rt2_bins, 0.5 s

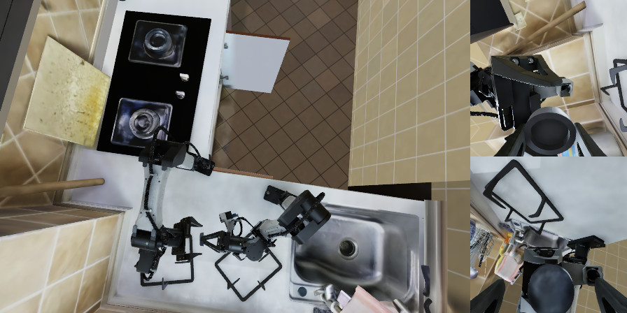R 260 -52 210, -8 71 -70, -86 -40 -32, 91. L 253 -34 207, 24 -97 5, 33 3 -94, 47. Camera 53 3 1070, -14 -6 -99, -38 92 0

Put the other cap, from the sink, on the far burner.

0 128 128 128 127 128 128 255 129 128 128 128 128 129 244
